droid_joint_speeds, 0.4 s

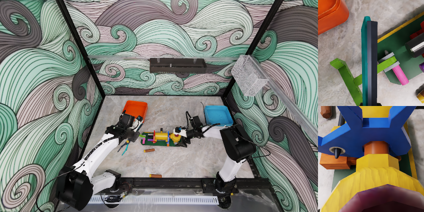R joints 20 104 48 -11 -45 -58, 285 -74 35, 3 76 -65, 100 -4 0, 94. L joints -19 67 49 -43 0 15, 270 207 137, 47 -17 -87, -53 -84 -12, 12. Camera -135 54 887, 65 0 -76, 1 -100 1

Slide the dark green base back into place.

[0.00, -0.03, 0.01, 0.00, 0.00, 0.00, 0.00, 0.00, 0.00, 0.00, 0.00, 0.00, 0.00, 1.00]
